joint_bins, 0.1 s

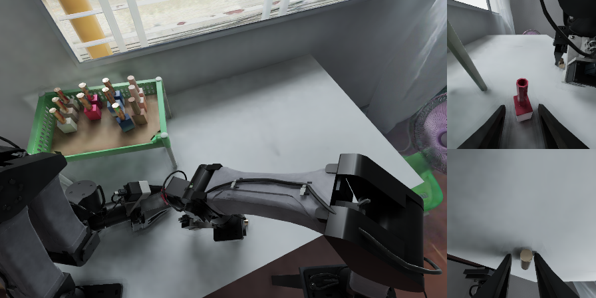R joints 63 115 76 -67 8 -25, 149 -60 15, -2 -31 -95, 100 -2 -1, 37. L joints -11 118 5 86 54 22, 224 128 23, 34 -90 -28, -93 -36 0, 54. Camera 32 -2 622, 48 -6 -87, -7 -100 3

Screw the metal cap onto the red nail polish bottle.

128 128 128 128 128 128 106 128 128 128 128 128 128 150
